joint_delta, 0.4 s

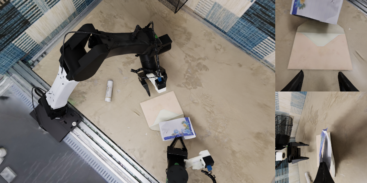R joints 49 49 10 7 22 86, 222 -139 96, 79 36 -50, -31 -46 -83, 1. L joints -20 130 95 -64 50 102, 322 43 51, -39 -68 -63, -88 48 2, 60. Camera 142 -2 771, 17 14 -98, 64 -77 1

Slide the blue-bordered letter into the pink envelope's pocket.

R514524477581538492499 L499500503500499504499
